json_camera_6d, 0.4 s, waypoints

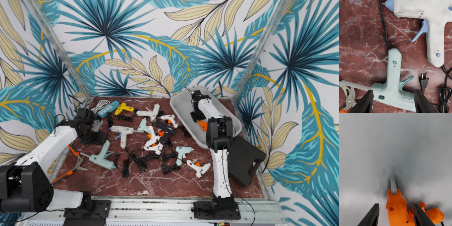R 207 46 987, 21 46 86, 93 -36 -3, 47. L -383 152 786, 0 41 91, 100 3 -1, 53. Camera 832, 1 -62 -78
{"right": {"position": [0.207, 0.046, 0.987], "rotation": [-0.299, -0.812, 0.502, 0.931, -0.363, -0.034], "gripper": 0.047}, "left": {"position": [-0.383, 0.152, 0.786], "rotation": [0.034, -0.913, 0.406, 0.999, 0.033, -0.010], "gripper": 0.053}}

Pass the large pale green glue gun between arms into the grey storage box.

{"right": {"position": [0.206, 0.032, 0.965], "rotation": [-0.298, -0.815, 0.498, 0.933, -0.359, -0.030], "gripper": 0.047}, "left": {"position": [-0.389, 0.196, 0.850], "rotation": [0.061, -0.909, 0.413, 0.998, 0.056, -0.025], "gripper": 0.054}}
